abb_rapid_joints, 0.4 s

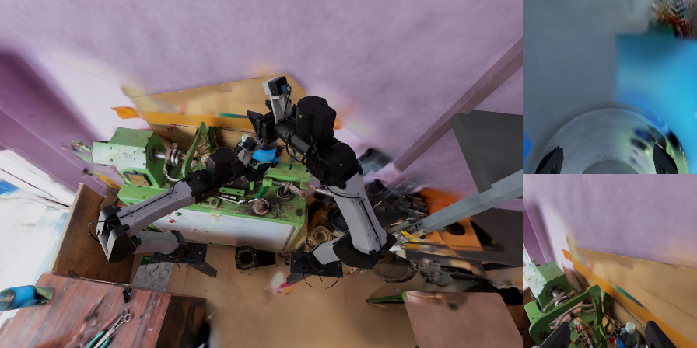R joints 43 84 123 -48 -1 0, 281 -17 630, 71 68 -16, 69 -72 -1, 61. L joints -46 71 59 -2 1 -1, 290 -30 396, 65 -71 -26, -74 -68 1, 72. Camera -149 -46 1033, 51 2 -86, 8 -100 2
T_ROB_R: MoveAbsJ [43.0,83.6,122.7,-47.9,-1.0,-0.1], vmax, fine, tool0;
T_ROB_R: g_MoveTo 61.4;
T_ROB_L: MoveAbsJ [-46.3,71.5,58.7,-2.1,1.2,-0.6], vmax, fine, tool0;
T_ROB_L: g_MoveTo 72.2;

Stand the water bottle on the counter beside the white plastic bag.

T_ROB_R: MoveAbsJ [42.7,84.4,122.4,-54.7,0.1,-0.5], vmax, fine, tool0;
T_ROB_R: g_MoveTo 61.8;
T_ROB_L: MoveAbsJ [-46.5,68.9,58.9,3.7,1.0,-0.4], vmax, fine, tool0;
T_ROB_L: g_MoveTo 32.1;
